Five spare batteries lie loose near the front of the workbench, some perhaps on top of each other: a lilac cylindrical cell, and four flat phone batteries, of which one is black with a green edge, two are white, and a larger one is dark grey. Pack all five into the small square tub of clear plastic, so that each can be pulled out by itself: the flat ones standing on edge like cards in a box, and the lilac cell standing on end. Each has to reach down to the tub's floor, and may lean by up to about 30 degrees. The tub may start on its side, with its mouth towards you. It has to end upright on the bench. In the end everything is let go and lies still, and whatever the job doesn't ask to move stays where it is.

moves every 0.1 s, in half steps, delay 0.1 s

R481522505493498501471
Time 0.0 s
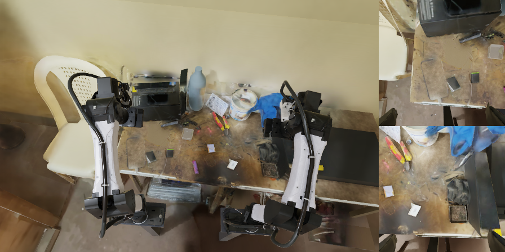C558 R585673348504589546600499493092 L448670359503588547600499496092

R459544510484494500471
R460544511484496500487
R457544514484498500494
R454544516486500498494
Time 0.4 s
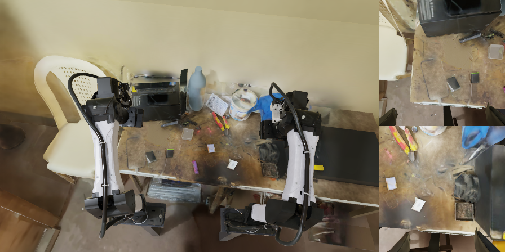C558 R579680348501593537600499499061 L448670359503588547600499496092

R442550521484498500500
R461536516489502499500
R461534516489504499500
R452536517489502499500
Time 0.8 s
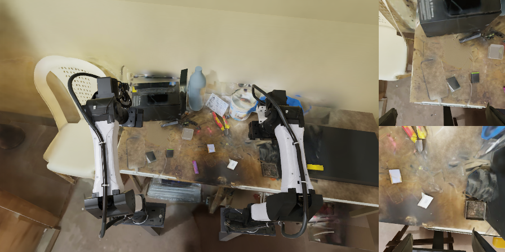C558 R570687350500596528600499502058 L448670359503588547600499496092

R438548521486500498500
R457536516490502500500
R457536516490504500500
R450536517490502500500
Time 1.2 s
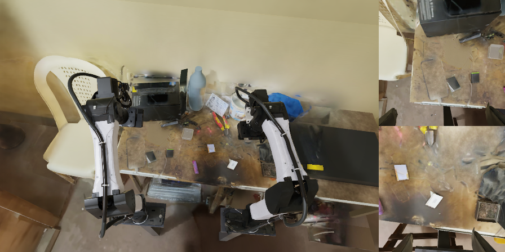C558 R562694352500598520600499505058 L448670359503588547600499496092

R435548521484500500500
R454536516489502499500
R454532519492502499500
R446530522493500501500
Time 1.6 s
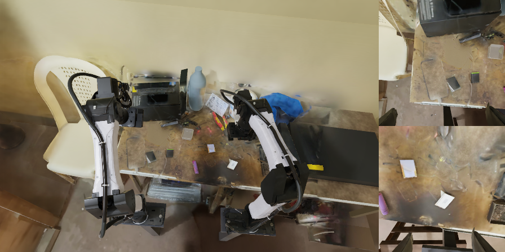C558 R554702354500600510600499508058 L448670359503588547600499496092

R432540526490498500500
R449524526
R446520528497500502500
R438520531497500505500
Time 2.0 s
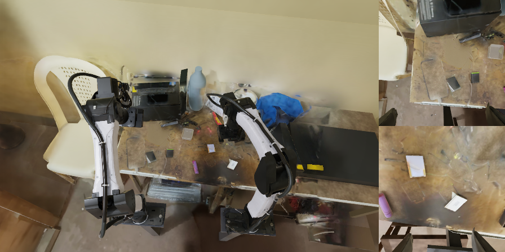C558 R546709355502600501599498511058 L448670359503588547600499496092

R424534533491498505500
R443524525494500505500
R445526524492500506500
R443530528491498505500
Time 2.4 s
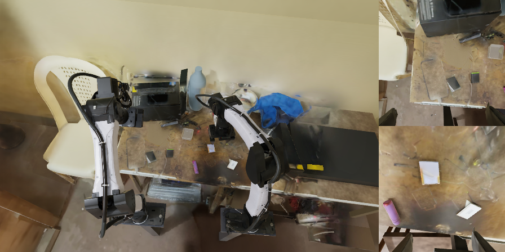C558 R538716358503600494599498514058 L448670359503588547600499496092

R436542528487496506500
R453554525490498503500
R473548524494500502500
R486536527498500501500
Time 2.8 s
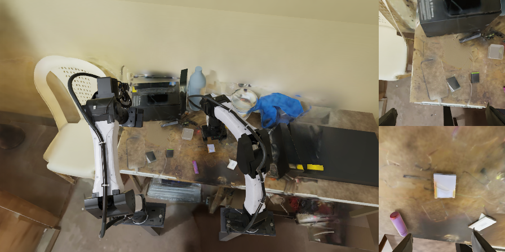C558 R532725361503599486599499516058 L448670359503588547600499496092

R488530530
R492524529
R497518528505500503500
R499514524
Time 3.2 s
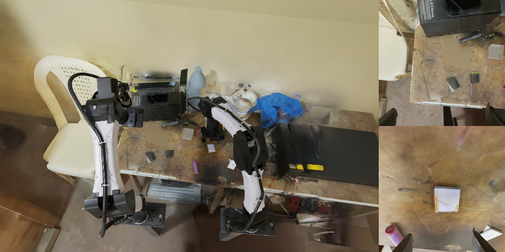C558 R531731363504599484599498516058 L448670359503588547600499496092

R502516522503498500500
R503516520
R506516521
R507516522
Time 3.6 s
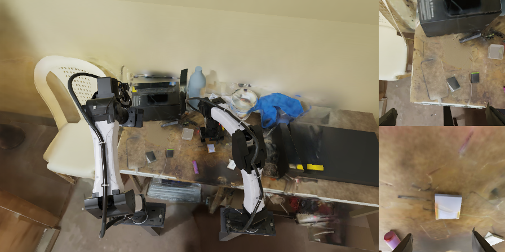C558 R531733364504599484599499517058 L448670359503588547600499496092

R507514518
R506510513
R506508511
R505506509
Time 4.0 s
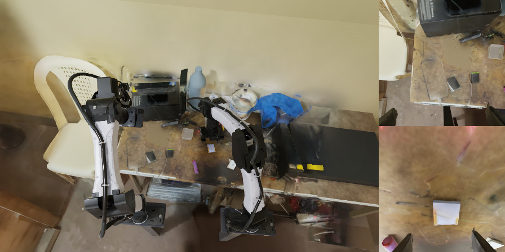C558 R531734365504599485599499517058 L448670359503588547600499496092

R505506509
R505506509
R505506509
R505506509
R503506508
R502504506
R501502504
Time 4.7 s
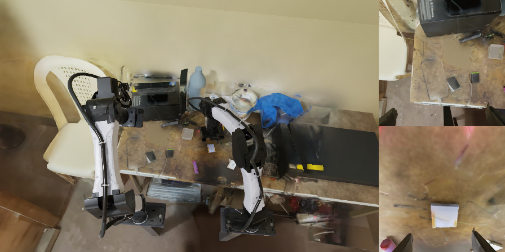C558 R532735366504599485599499517058 L448670359503588547600499496092

R501500504
R501498504
R501498504
R501498504
R501498504
R501498504
R500498503
R500498503
R500498503
R501512504
R502522506503500498500
R504528502
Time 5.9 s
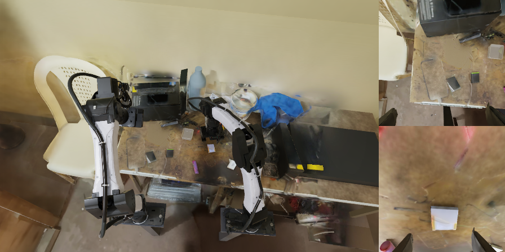C558 R531736368503599488599499517058 L448670359503588547600499496092

R508530494
R507522492
R505520493
R503520495
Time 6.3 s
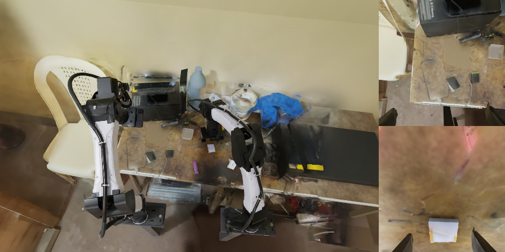C558 R532739368504599488599498517058 L448670359503588547600499496092

R504524492
R505524491
R505520491
R504512492
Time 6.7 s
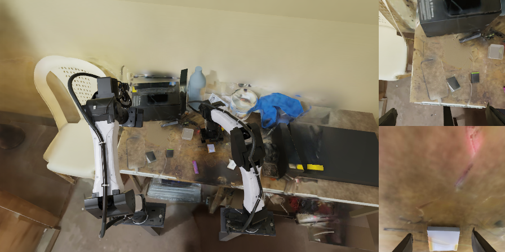C558 R532742368504599488599498517058 L448670359503588547600499496092

R502508493
R502506493
R502506493
R502506493
R502506493
R502506493
R502506496
R500504497
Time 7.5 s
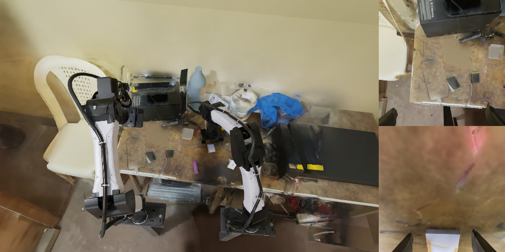C558 R532743367504599487599498517058 L448670359503588547600499496092

hold
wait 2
R502502499500500500495
R502502499500500500495
R499500498498500501492
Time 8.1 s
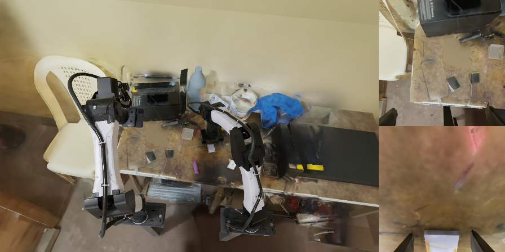C558 R533743367505599487598497517055 L448670359503588547600499496092

R500500497498500501492
R499500498498500501492
R498502497498500501492
R498500497498500501492
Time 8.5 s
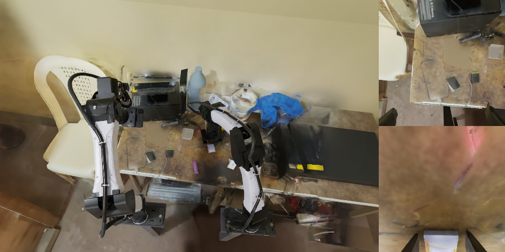C558 R533743367505599487598497517041 L448670359503588547600499496092

R498500497498500501492
R498502497498500501492
R498502497498500504492
R498500497498500504492
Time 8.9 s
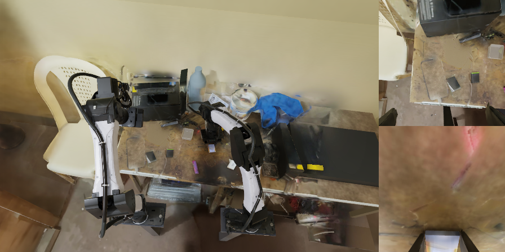C558 R533743367506599487598497517034 L448670359503588547600499496092

R498500497498500504495
R498502497498500501495
R491476505505500503506
R487450513512502506500
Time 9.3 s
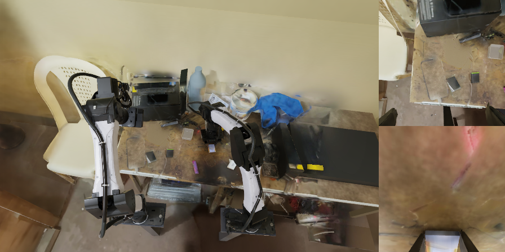C558 R533743367506599487598497517034 L448670359503588547600499496092

R478436515525504506500
R468420518539506507500
R460410514551510506500
R453414505555512505500
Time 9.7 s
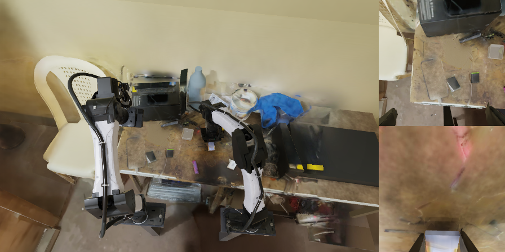C558 R531738370503600501599496515034 L448670359503588547600499496092

R450426499554514503500
R453432496551518503500
R455434498552518502500
R456430499554520503500
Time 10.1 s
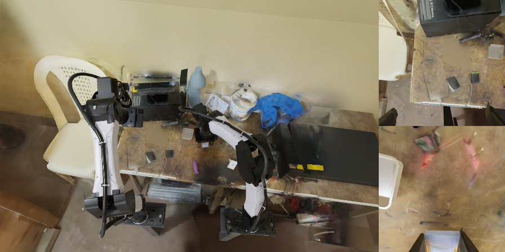C558 R522731370502596528599494511034 L448670359503588547600499496092

R459428500555520502500
R461426503557520504500
R461426503557520504500
R464426503557522504500
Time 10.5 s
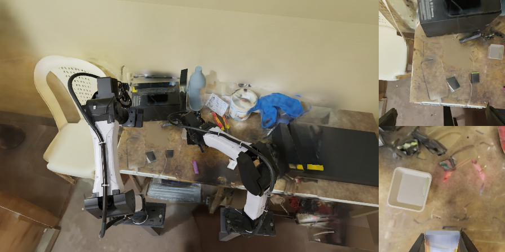C558 R514727370503587550600493505034 L448670359503588547600499496092

R466424502558522505500
R467422501561522505500
R473420501561520505500
R477418500561520505500
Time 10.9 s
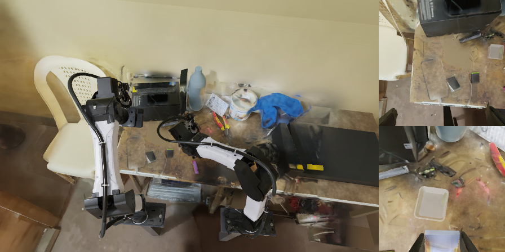C558 R504721370506567574600494497034 L448670359503588547600499496092

R482432507553520506500
R486448511548520505500
R495484519532518502500
R504520517517514496500
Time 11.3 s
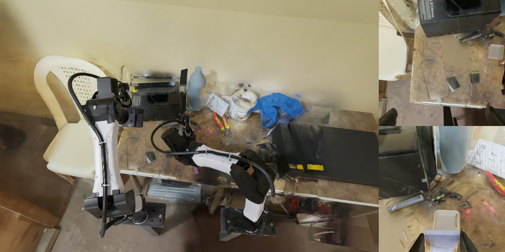C558 R500714373508547588599501490034 L448670359503588547600499496092

R507536515509510495500
R504524512506506498500
R506514508506504498500
R508510507503504498500
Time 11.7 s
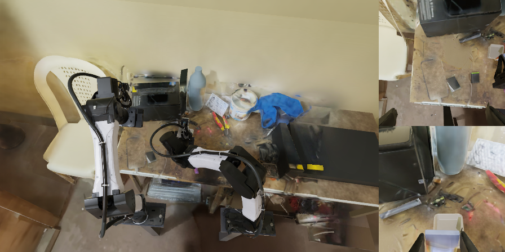C558 R499720375512543589599501486034 L448670359503588547600499496092

R512510506502504496500
R513508507502506496500
R513506507503504498500
R513506507503504498500
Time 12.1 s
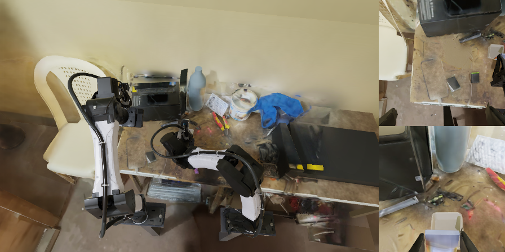C558 R500723376513543589599499486034 L448670359503588547600499496092

R513508507
R511504507
R508498504
R505494503
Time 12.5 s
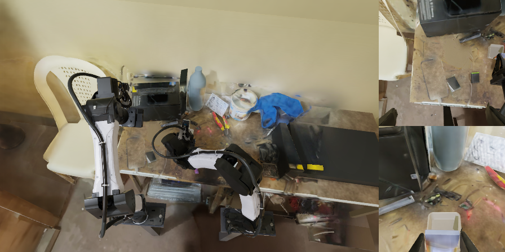C558 R502726377514543589599498485034 L448670359503588547600499496092

R505492503
R505492503
R505492503
R502490503
R502490503
R502490503
R502490503
R502492503
R502492503
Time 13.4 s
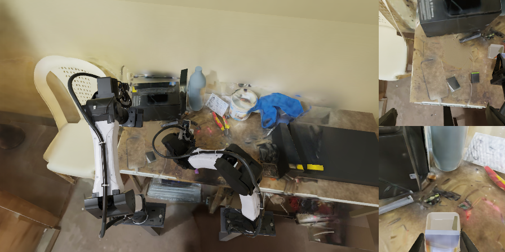C558 R502726377515542589599498485034 L448670359503588547600499496092

R501492502
R500492503
R500492503
R503498520506502501500
R506502539511502501500
R509512544510502497500
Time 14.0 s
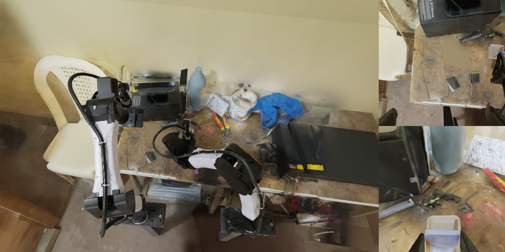C558 R502725379514540591599501484034 L448670359503588547600499496092

R510520538508500491500
R504526525504500492500
R502530516502500493500
R500530510
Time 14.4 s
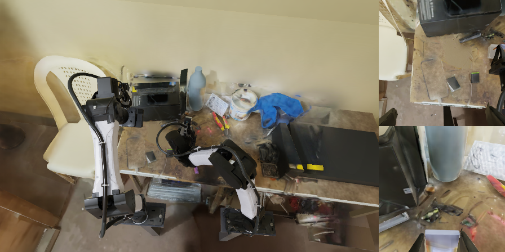C558 R503729385516535592598500483034 L448670359503588547600499496092

R499518506
R501514507
R500512510
R502514512503500498500
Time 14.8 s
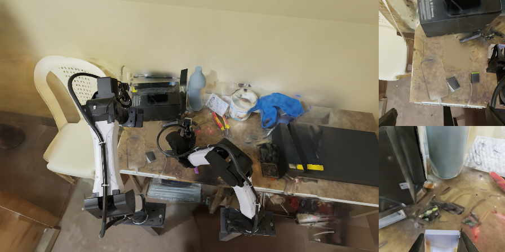C558 R504732386517534592598499482034 L448670359503588547600499496092

R499514511
R499514511503498498500
R500510510
R499506506
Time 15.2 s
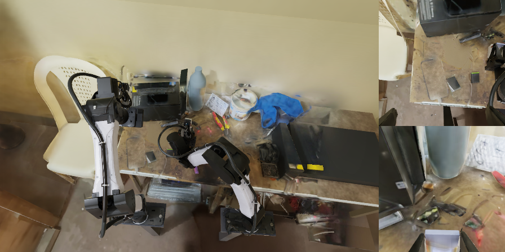C558 R504734388517532593598500482034 L448670359503588547600499496092

R497504502
R496502501
R496502501
R496502501
R496502501
R496502501
R496502501
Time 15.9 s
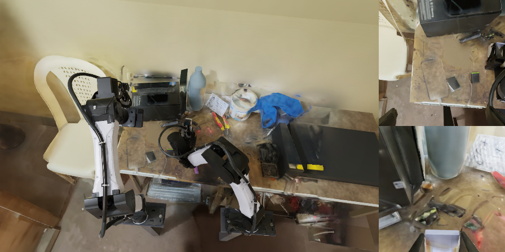C558 R504735388517532593598499482034 L448670359503588547600499496092

R496502501
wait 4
R497500502500500500514
R497500502500500500512
R497498502501500502506
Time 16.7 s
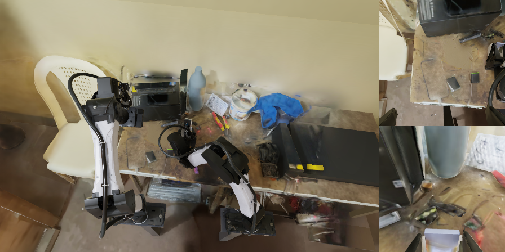C558 R504736388517532593598498482043 L448670359503588547600499496092

R494488502
R497490502
R497490502
R497490502
R497490502
R496490501
R497490502
R497490502
R497490502
R497490502
R497490502
R496490501
R497490502
R497492502
R496490501
R497492502
R493466491504500505500
R491442479505500506500
R500430464497502510500
R507422454492506516500
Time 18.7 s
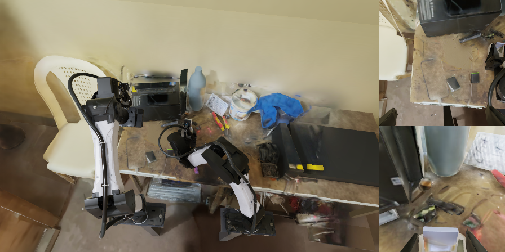C558 R505734387518535592598495483046 L448670359503588547600499496092

R520440451482510525510
R529462456474512531510
R534472460470514536505
R534470463470514542500
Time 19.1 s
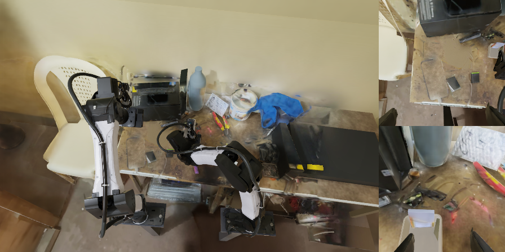C558 R511730377521552583598493480055 L448670359503588547600499496092

R542466466470516542500
R544466465468516541500
R541472462467516539500
R542474459464514539500
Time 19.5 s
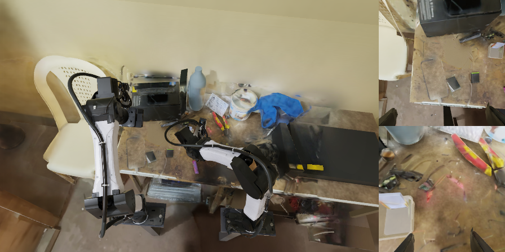C558 R520729371521569569596498473055 L448670359503588547600499496092

R543476458463514537500
R542476456463514534500
R539478456463512534500
R539480456462512533500
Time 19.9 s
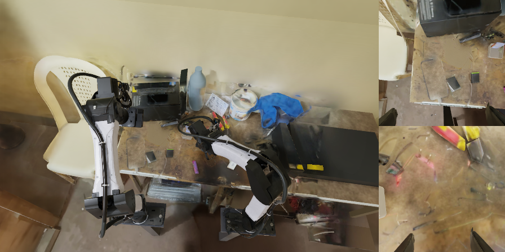C558 R531728362516587546593502464055 L448670359503588547600499496092

R541478455462510533500
R539478453462510530500
R539478453462508530500
R539478453462506530500
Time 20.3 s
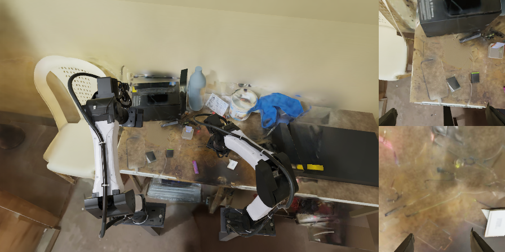C558 R540728355510597524589502455055 L448670359503588547600499496092

R536478456464504529500
R535478457464502529500
R530482464464502529500
R528488468463502527500
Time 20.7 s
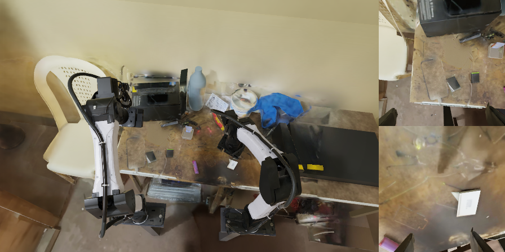C558 R550726348499600501585501448055 L448670359503588547600499496092

R522510480469500519500
R520524489478498515500
R518526493485496510500
R509514493491496507500
